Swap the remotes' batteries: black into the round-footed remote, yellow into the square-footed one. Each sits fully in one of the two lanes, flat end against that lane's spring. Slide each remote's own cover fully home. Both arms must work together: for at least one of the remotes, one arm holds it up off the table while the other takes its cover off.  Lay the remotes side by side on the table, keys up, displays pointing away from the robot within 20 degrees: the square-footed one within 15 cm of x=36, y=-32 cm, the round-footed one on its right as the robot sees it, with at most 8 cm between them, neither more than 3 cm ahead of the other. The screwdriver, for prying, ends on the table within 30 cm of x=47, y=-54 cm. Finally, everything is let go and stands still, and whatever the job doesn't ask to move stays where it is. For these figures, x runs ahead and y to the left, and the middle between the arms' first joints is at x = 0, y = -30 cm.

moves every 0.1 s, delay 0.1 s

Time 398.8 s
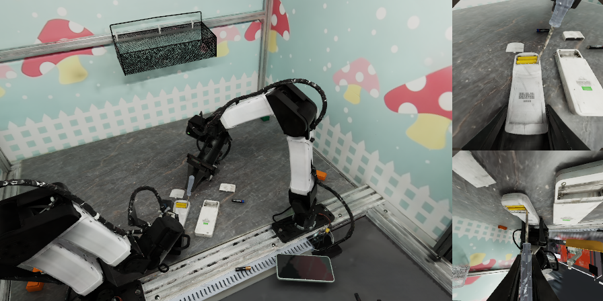C539 R471665406455563437587516454014 L458688386512557582599501486052

R502514498512466501490 L504500500
R503514498513463502490 L504500500
R504514498513461503490 L505500500500503500490
R504515499513460503490 L505500500
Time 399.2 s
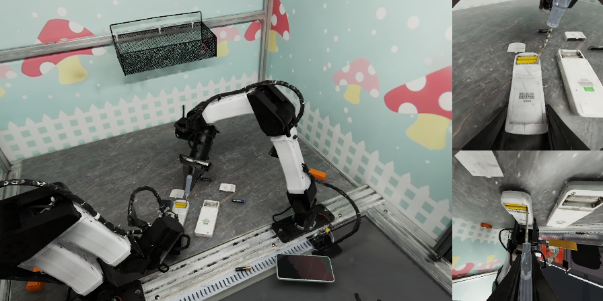C539 R470665406474567430597517480014 L458688386511556582599501486052

R505515499512463504490 L505500500
R504514499512466504490 L504500499500503500490
R503515500509478504490 L504500499
R502515501506490503490 L504500499
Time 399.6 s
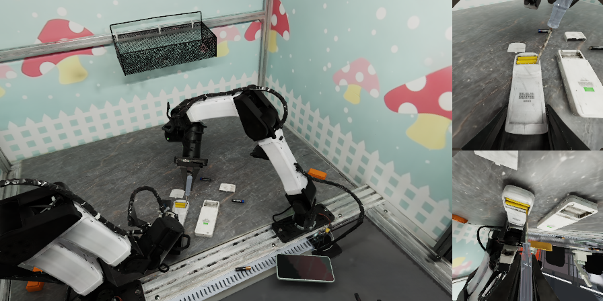C539 R470665406494572431597519511014 L458688386511556582599501487052

R501515501502506501490 L504500500
R500515501499517500490 L504500500
R498514501497525499490 L504500500
R496514502496530497490 L503500499
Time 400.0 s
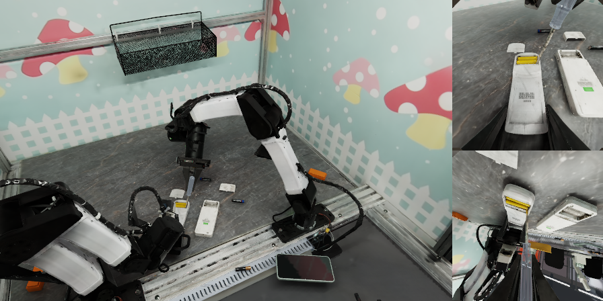C539 R471666406487571431597523506014 L458688386511556582599501486052

R494513501497523496490 L503500499
R494513501499514495490 L503500499
R494513502501507495490 L502500500
R496513502502504497490
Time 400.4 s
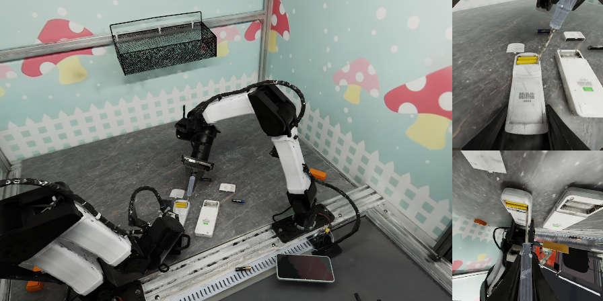C539 R471666406474568431596522485014 L459688386511556582599501486052

R497514502503502498490 L502500499
R497514502503501498490 L503500499
R497514502503500498490 L503500499
R498514501503500498490 L502500499
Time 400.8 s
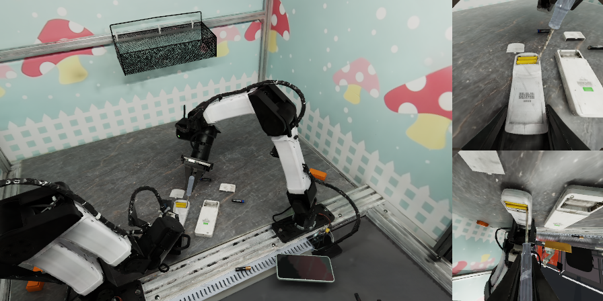C539 R471666406473567431596521482014 L459688386511556582599501486052

R497514502503500499490 L502500499
R497514502503500499490 L502500499
R497514501504500499490 L502500499
R498514501504500499490 L502500499
R498514502504499499490 L502500500
R498514502504499499490 L502500500
R498514502504499499490 L502500499
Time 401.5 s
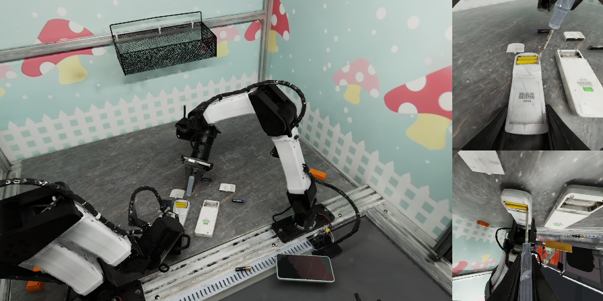C539 R471666406472567431596521482014 L459688386511556582599501486052

R499514500506499499490 L503500499
R499514498509499500490 L502500499
R500513496512499500490
R501513494514499500490
R501512494515498500490
R501512494514499500490
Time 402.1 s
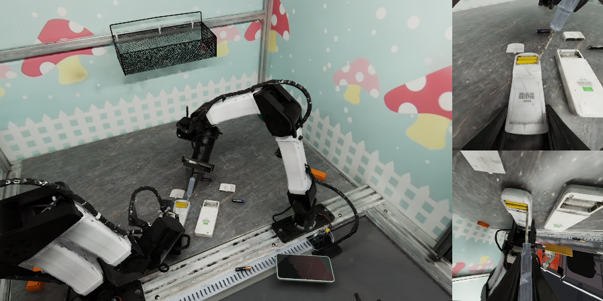C539 R471666405471570435596523482014 L459688386512556582599501485052

R501512494514499500490
R502511494514499500490
R501511494514499500490
R501511494514500499490
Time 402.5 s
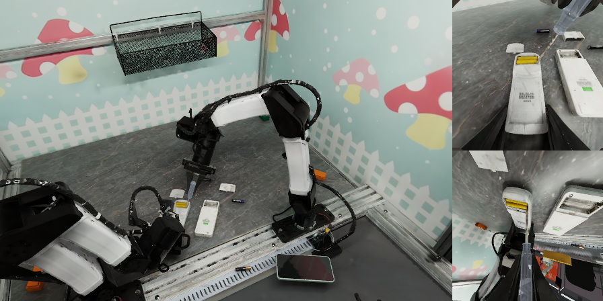C539 R472666402470577443595528487014 L459688386512556582599501485052

R501511495514500499490
R501511495515500500490
R501511495515500500490
R501511495515500500490
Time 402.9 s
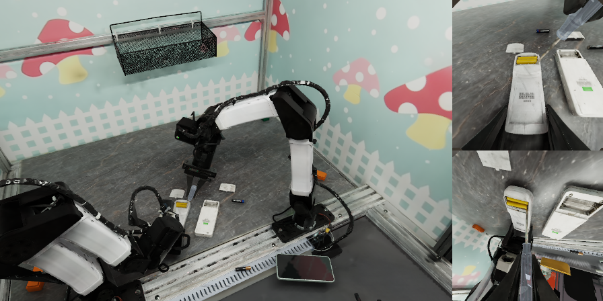C539 R472666400469582452595531491014 L459688386512556582599501485052

R501511496514501500490
R501511496514501501490
R501511496514501501490
R501511496513501501490
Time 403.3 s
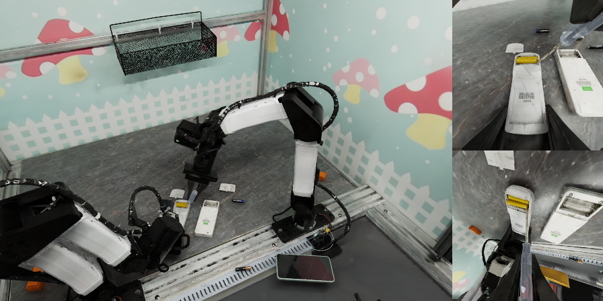C539 R473667398468587462594534497014 L459688386512556582599501485052

R500510497513501500490
R500510498512501500490
R499509498510501499490
R501509499508502499490
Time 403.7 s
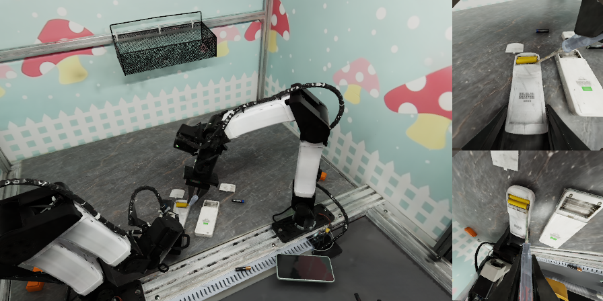C539 R473668396467590471594535502014 L459688386512556582599501484052

R501508500505502499490
R501507501503502499490
R499505501
R499505501
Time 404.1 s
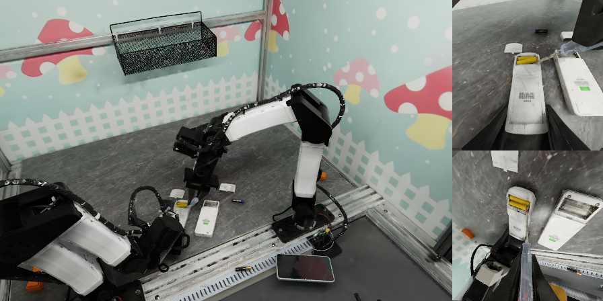C539 R474669395468591475594534504014 L459688386513556582599500484052

R500505501
R500505501
R500504501
R500504501
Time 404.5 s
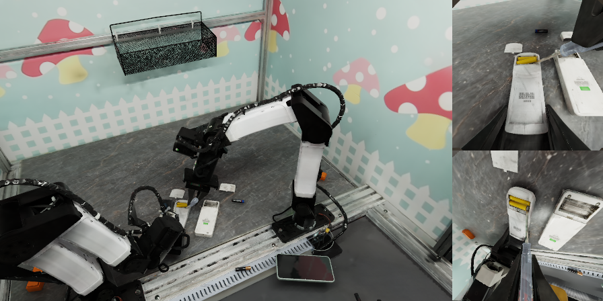C539 R473669395468591475594534503014 L459688386513556582599500484052

R500504501
R500504501
R500504501
R500504501
R500504501
R501501500
R502498499
R503494497
R504491496
R504488495
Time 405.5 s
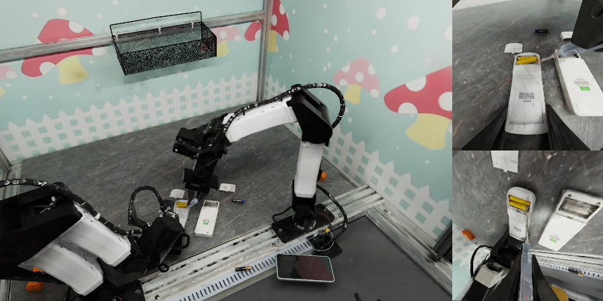C539 R473669395468592476594534503014 L459688386513556582599500484052

R505484494
R506480493
R506477493
R505471492 L497501501
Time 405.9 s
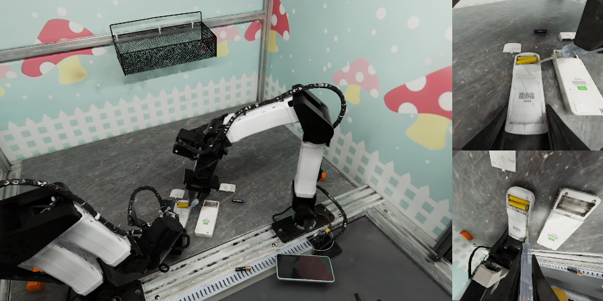C539 R474669394469593478595532503014 L460688386515556581599498483052

R504466492 L495501501501498503490
R504463491499500503490 L495501501501498503490
R503463492499500504490 L495501501501498503490
R502465493499500504490 L495501502501498503490
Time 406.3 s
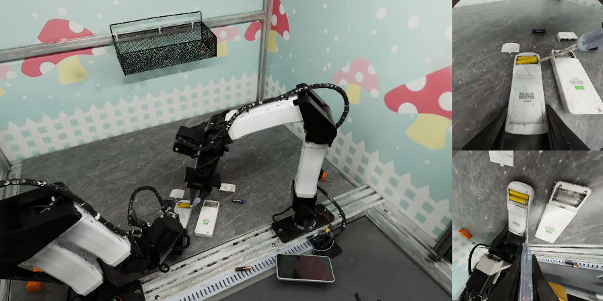C539 R477665392472593478596529503014 L460688386515556581598498483052

R497466495499500506490 L496501501
R494468496500500508490 L497500501
R493470497500500508490
R492473498500500509490
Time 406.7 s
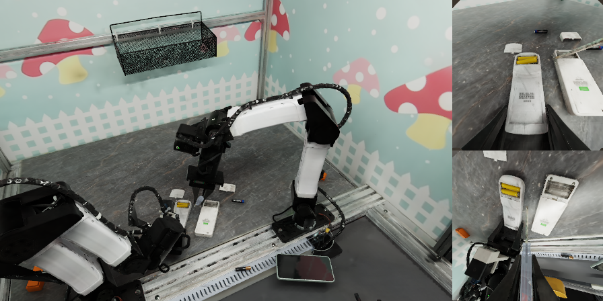C539 R479662391475594477596526502014 L460688386513556582599500484052

R491474499500499509490
R490475499500499509490
R490475499500499509490
R489475499500499509490
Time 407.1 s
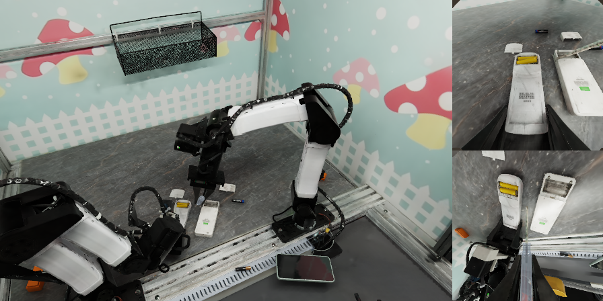C539 R480661391475594477597526502014 L459688386513556582599500484052

R490478499500499509490
R494487499500499506490
R498496499
R498500499
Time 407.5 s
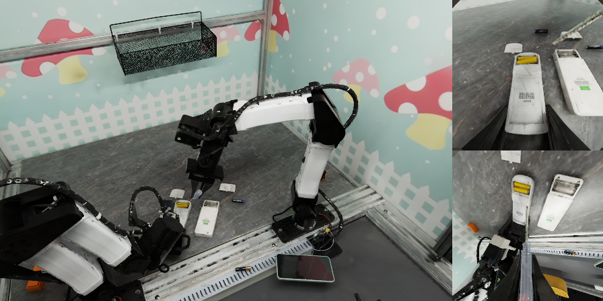C539 R478655391468592478594533502014 L459688386513556582599501484052

R498501499
R498501499
R498501500
hold
hold
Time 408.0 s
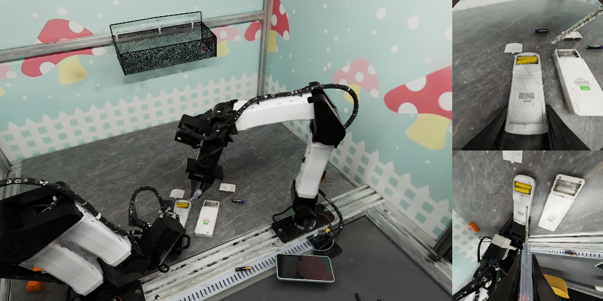C539 R477655391468592478594534502014 L459688386513556582599501484052

hold
hold
hold
R501501518507499501490
R502501537513498503490
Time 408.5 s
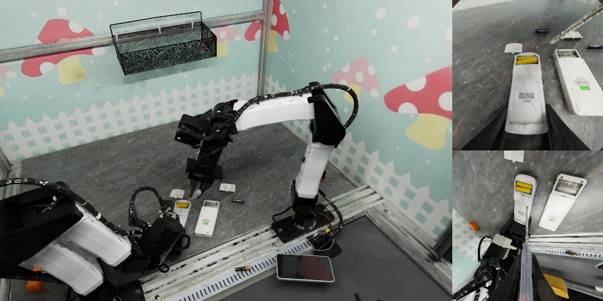C539 R477655391467592477594534503014 L459688386513556582599501484052

R503500552519497504490
R503500563523497505490
R504499564525495506490
R505498563526494506490
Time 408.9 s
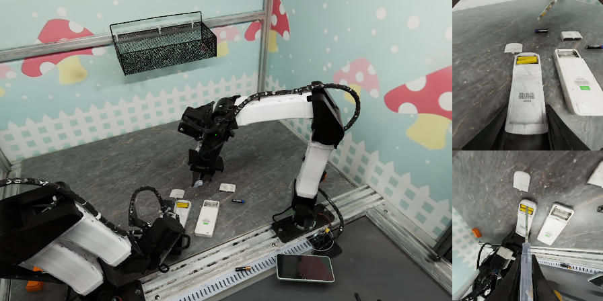C539 R477655404464593489592537510014 L459688386513556582599501484052

R505498564527494505490
R503498564527495505490
R502501565527495504490
R502504565527496503490
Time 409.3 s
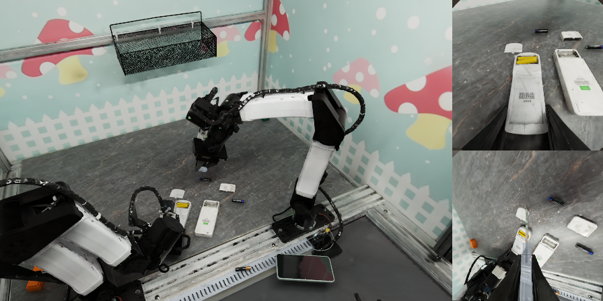C539 R478656422459591507590538523014 L459688386513556582599501484052

R501508565528496501490
R500512565528497499490
R500519567528498497490
R500524568527500495490
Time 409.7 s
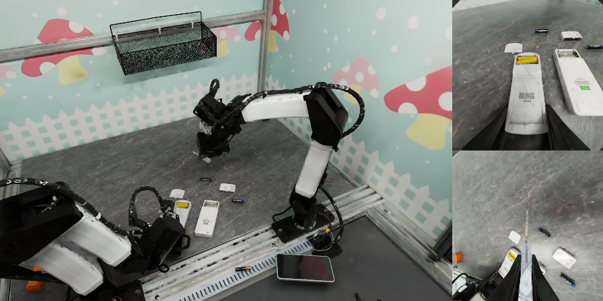C539 R479658437457587523588534534014 L459688386513556582599501484052

R501526569527501494490
R500524569528501494490
R499521570529501495490
R500520571529502495490
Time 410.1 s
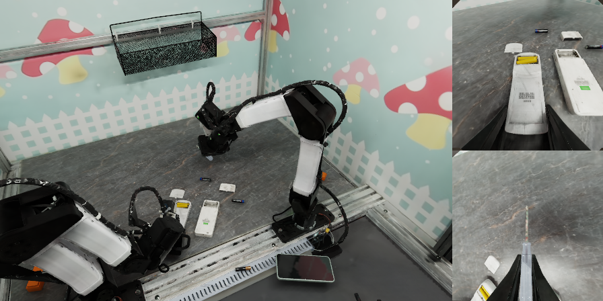C539 R480668454463583541589520541014 L459688386513556582599501484052

R500518565527502496490
R500516558525502497490
R500513541519502499490
R500511528514503501490
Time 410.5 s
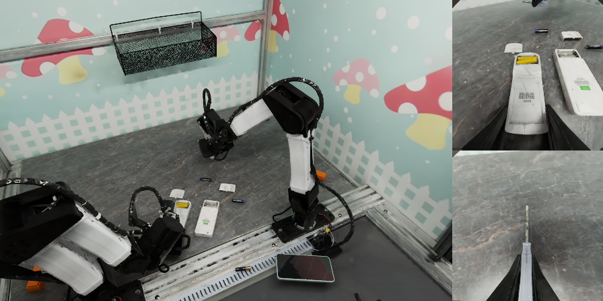C539 R480679472467575558589504546014 L459688386513556582599501484052

R501511518510503502490
R502513514508504502490
R503513512506504501490
R504511511505504501490
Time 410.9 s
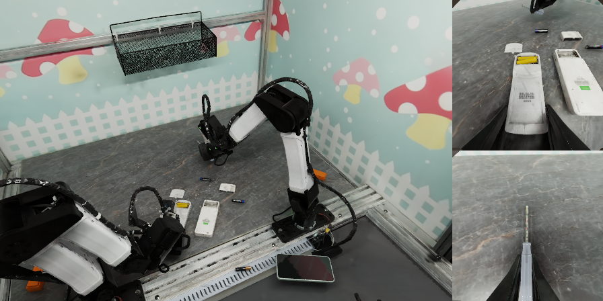C539 R479684475466571562588501547014 L459688386513556582599501484052

R504507510504504501490
R504507510504504501490
R505505509504505501490
R506504508503505501490
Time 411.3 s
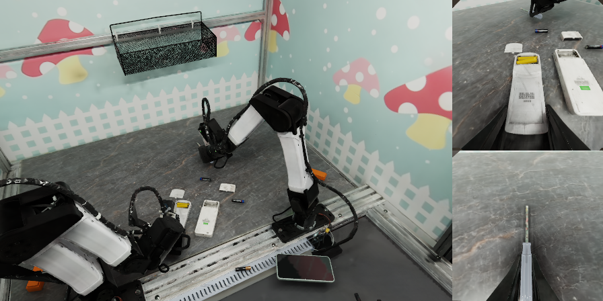C539 R479687475466570563588501547014 L459688386513556582599501484052

R506502508503505501521
R506501508503505501521
R506502508503505500518
R507502507502505500500
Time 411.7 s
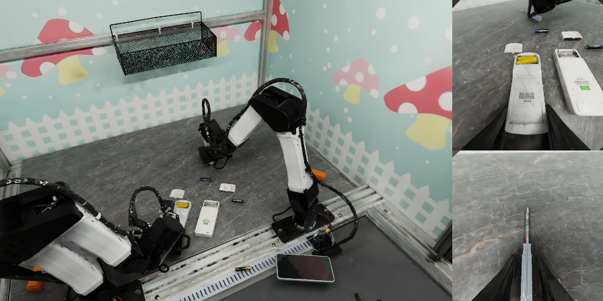C539 R479687476465569564588501547033 L459688386513556582599501484052

R507503506502504500500
R505502504501503500500
R502492504
R498481503
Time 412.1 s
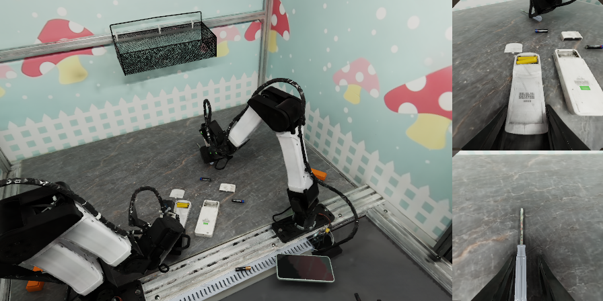C539 R480688477468568566590499545034 L459688386513556582599501484052

R497471503
R495462504
R494456505
R495457504
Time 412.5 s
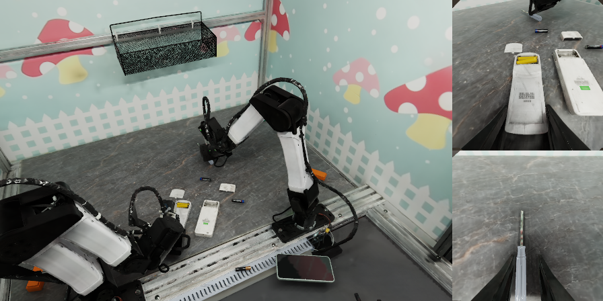C539 R480686478469569565590498544034 L459688386513556582599501484052

R497470502
R500480499
R500486499
R499485499
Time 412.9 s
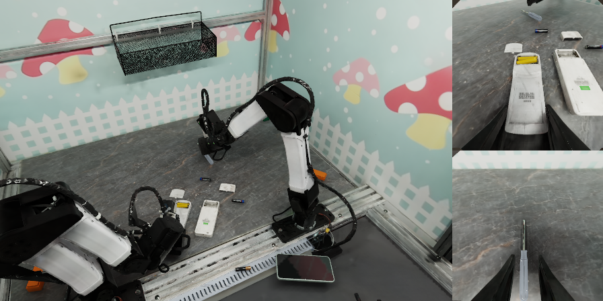C539 R479679479469569566590498544034 L459688386513556582599501484052

R498484500
R498483501
R497484501
R497487501
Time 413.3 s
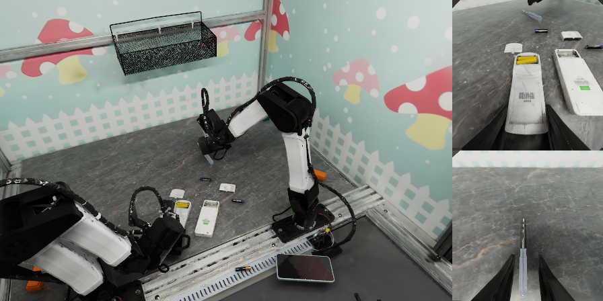C539 R480678478470569565590498544034 L459688386513556582599501484052

R498494501
hold
R500503499
R500502499
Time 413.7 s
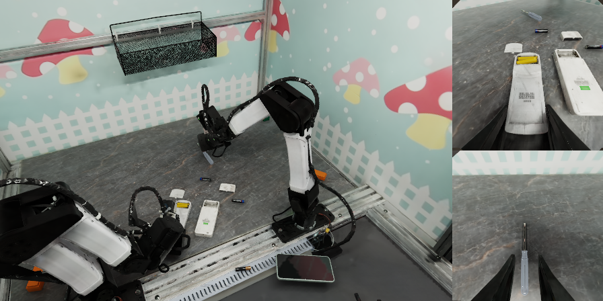C539 R479674479468568566590499544034 L459688386513556582599501484052

hold
hold
hold
R499502499
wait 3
R495502477495491494500
R491502454491483487500
R488502434487476482495
R484499423485472479495
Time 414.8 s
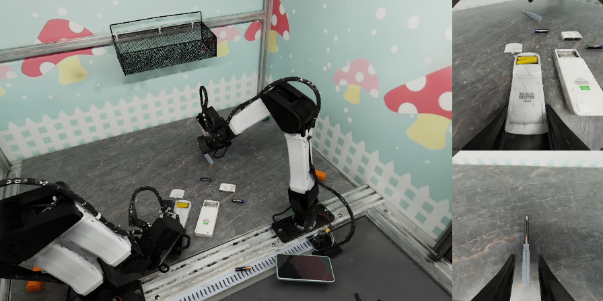C539 R479675473468573561587497549033 L459688386513556582599501484052

R487500421484470477494
R493504421483471475500
R498507419483470473495
R501508417483470472500
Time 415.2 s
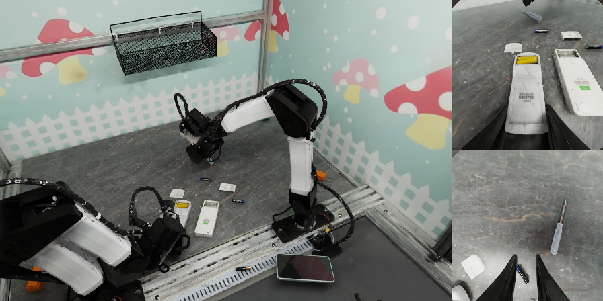C539 R471673454467584543571492570027 L459688386513556582599501484052

R502510417483470471495
R504515418482470470500
R508519419482471468495
R511518419482471467500
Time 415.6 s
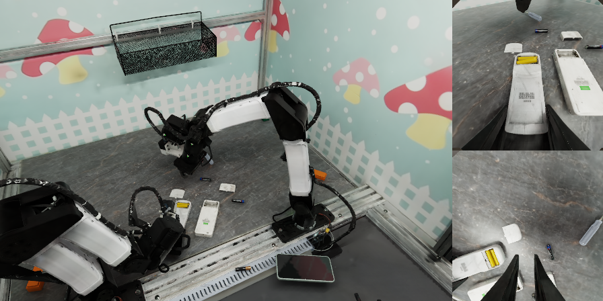C539 R464670430473594523546492588022 L459688386513556582599501484052

R514518434485476472500
R517520449487480476500
R522523470491488481500
R521525483494492485500
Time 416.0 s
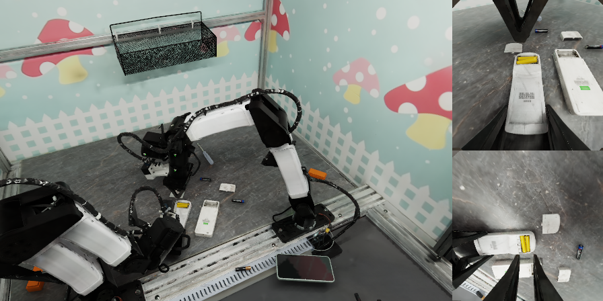C539 R460674409490599505520497598019 L459688386513556582599501484052

R517524490497495489500
R515524492497496491500
R515525493498496491500
R514524494498496491500
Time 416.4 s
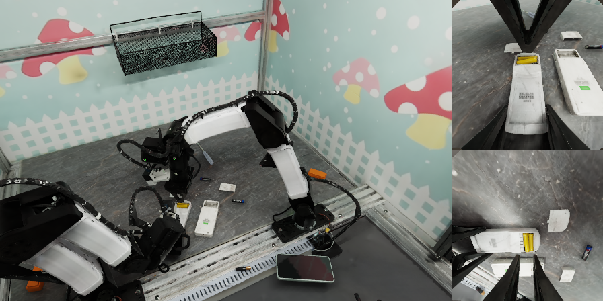C539 R462676407494600503518498598019 L459688386513556582599501484052

R513521494498496492500
R513519494498496492500
R514518494498496492500
R514517494498497492500
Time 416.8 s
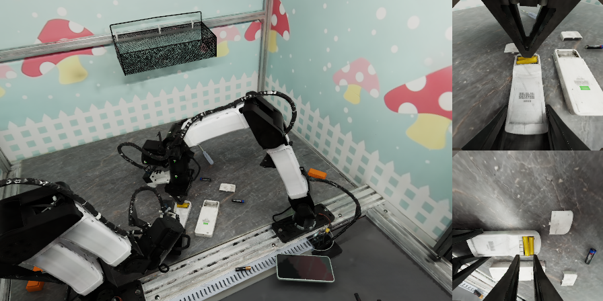C539 R462679407494600503518498598019 L459688386513556582599501484052

R514517494498497491500
R514516493498497491500
R514516493498497491500
R514515494498497492500
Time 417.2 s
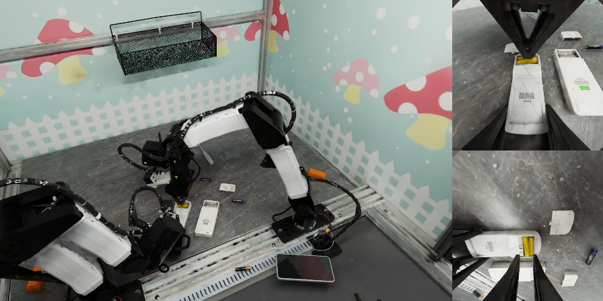C539 R462680407495600503518498598019 L459688386513556582599501484052

R512512495498497493500
R511508495498497495500
R507503496499498497500
R505501497
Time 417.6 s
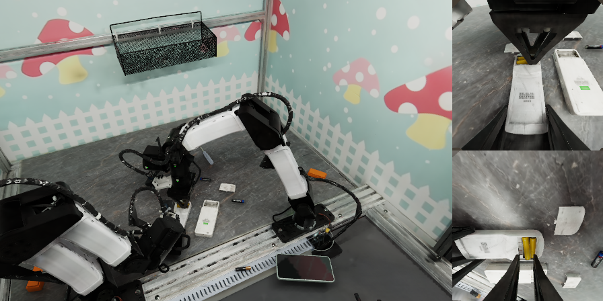C539 R464683407499600501516499599019 L459688386513556582599501484052

R502500498
hold
hold
hold
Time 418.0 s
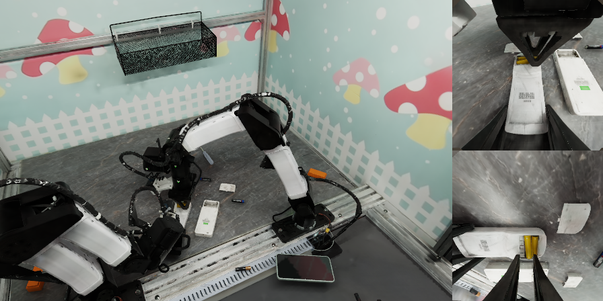C539 R465683406501600501515499599019 L459688386513556582599501484052

hold
R500502501
R501504502
R500506502
R499507503
R496506503
R496506503
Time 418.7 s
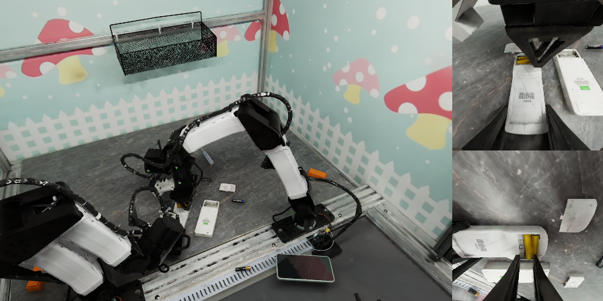C539 R466684406503600500515499599019 L459688386513556582599501484052

R496507504
R497507504
R497507503
R498507503
R498507503
R498507503
R498507503
R498507503
R498507503
R498507503
R498507503
R498507503
R498507503
R498507503
R498507503
R498507502500501501495
R498507502500501501495
R498507503501501501492
R498507504501501501493
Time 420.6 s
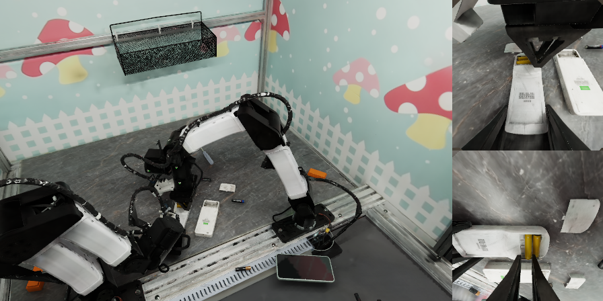C539 R466685405502600500515500599013 L459688386513556582599501484052

R498507504501501501494
R498507503500501501495
R498506502500500501495
R498506502500500501495
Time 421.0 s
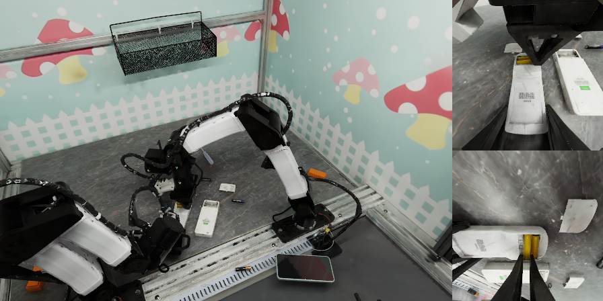C539 R466685406502600500515499599009 L459688386513556582599501484052

R498506502500500501505
R498506502
R498506501
R498506501
R496504501
R494501502
R493499502
R491497502
R489492502
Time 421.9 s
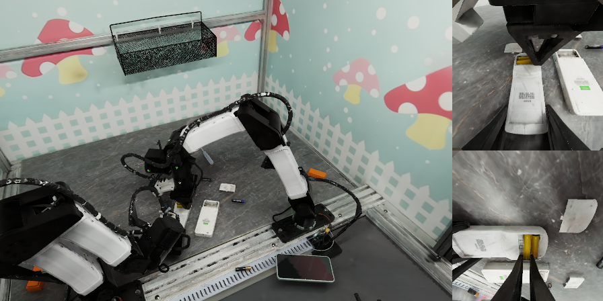C539 R466685406502600500515499599009 L459688386513556582599501484052

R488487503
R488478503
R489470503501500503500
R490469503501500503500
